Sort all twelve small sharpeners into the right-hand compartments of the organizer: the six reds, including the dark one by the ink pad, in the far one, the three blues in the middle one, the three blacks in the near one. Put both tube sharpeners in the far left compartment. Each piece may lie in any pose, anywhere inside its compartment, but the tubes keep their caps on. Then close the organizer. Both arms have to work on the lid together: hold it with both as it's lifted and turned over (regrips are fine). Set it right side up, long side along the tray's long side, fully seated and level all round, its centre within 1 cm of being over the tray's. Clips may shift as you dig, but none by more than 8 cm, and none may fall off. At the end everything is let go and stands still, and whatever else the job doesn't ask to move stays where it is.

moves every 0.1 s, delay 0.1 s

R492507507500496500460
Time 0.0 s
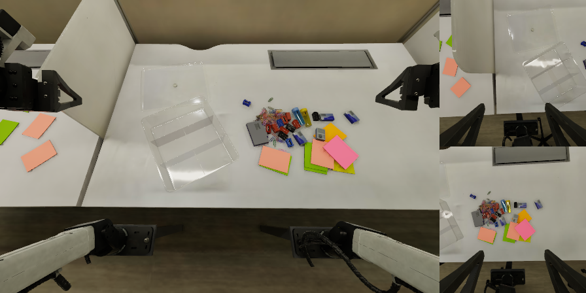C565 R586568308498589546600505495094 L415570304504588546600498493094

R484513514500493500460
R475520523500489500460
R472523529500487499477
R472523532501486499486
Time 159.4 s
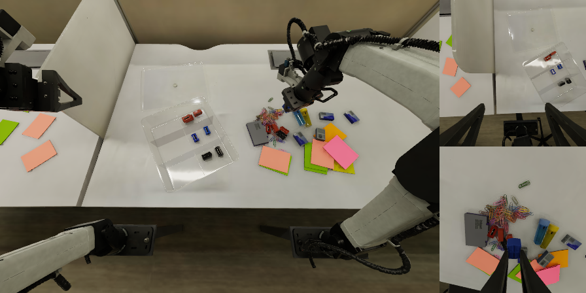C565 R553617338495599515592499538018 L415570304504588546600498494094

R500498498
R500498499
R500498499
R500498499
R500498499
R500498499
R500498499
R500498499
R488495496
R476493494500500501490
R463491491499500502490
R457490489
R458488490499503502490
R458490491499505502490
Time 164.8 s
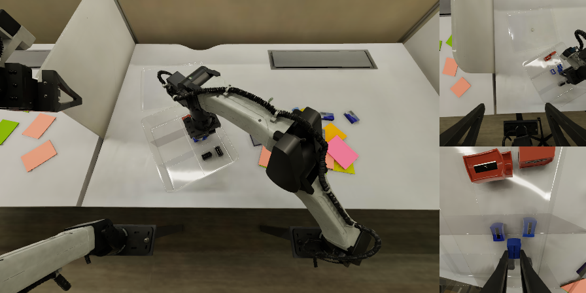C565 R479633319494600501592505540018 L415570304504588546600498494094

R502513498498501496490
R502513498498501496490
R502514498498501496490
R503515497498501496490
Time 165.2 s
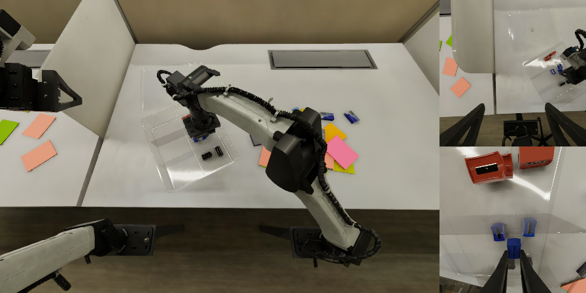C565 R479633319494600501592505540018 L415570304504588546600498494094

R503515497498501496490
R503515497498501496490
R503515497498501496490
R503515497498501496490
R504520495497501495490
R506523494496501494490
R507523494496500494490
R507519495496500495490
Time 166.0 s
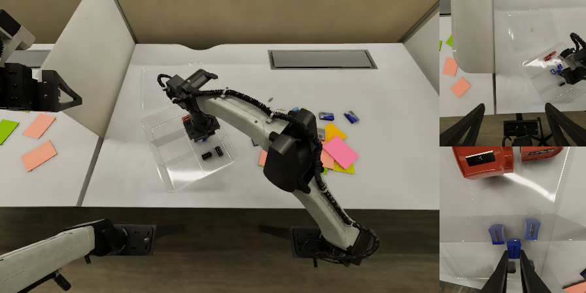C565 R479636319496600499592504539018 L415570304504588546600498494094

R506508497498500497490
R504500498499500498490
R504499498
R504500498
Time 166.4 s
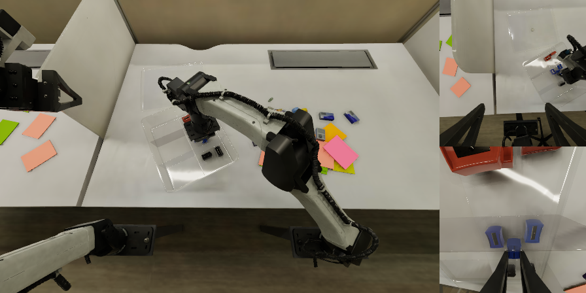C565 R480637318497600498592503539018 L415570304504588546600498494094

R504500499
R503500499
R503500499
R503500499
R503500499
R503500499
R503500499
R503500500
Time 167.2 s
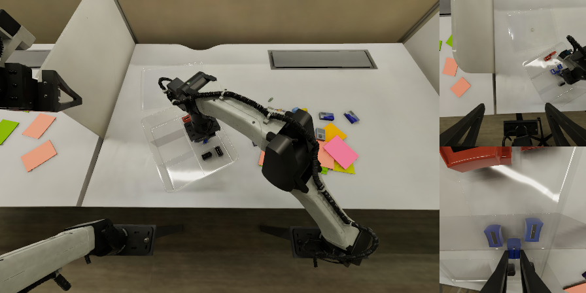C565 R480637318498600497592503539018 L415570304504588546600498494094

R502500500
hold
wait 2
R501500500501500500514
R501500500500500500509
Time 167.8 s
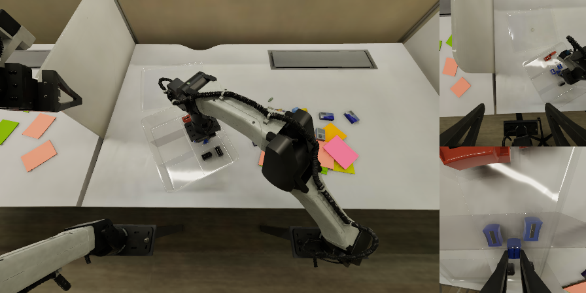C565 R480637318498600497592502539019 L415570304504588546600498494094

R501500500500500500506
R499498501
R499498501
R499498501
